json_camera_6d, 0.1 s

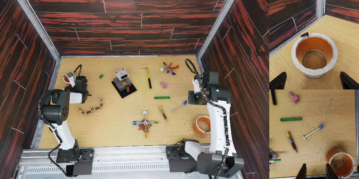R 309 52 795, 0 14 99, 100 4 0, 31. L -422 -40 1027, -62 -35 70, 75 -53 40, 92. Camera 936, 1 -50 -86
{"right": {"position": [0.309, 0.052, 0.795], "rotation": [0.035, -0.989, 0.145, 0.999, 0.036, -0.001], "gripper": 0.031}, "left": {"position": [-0.422, -0.040, 1.027], "rotation": [-0.230, -0.776, -0.587, 0.747, -0.527, 0.404], "gripper": 0.092}}

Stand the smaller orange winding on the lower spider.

{"right": {"position": [0.309, 0.049, 0.796], "rotation": [0.038, -0.990, 0.139, 0.999, 0.038, -0.003], "gripper": 0.031}, "left": {"position": [-0.422, -0.044, 1.026], "rotation": [-0.223, -0.768, -0.600, 0.749, -0.529, 0.399], "gripper": 0.093}}
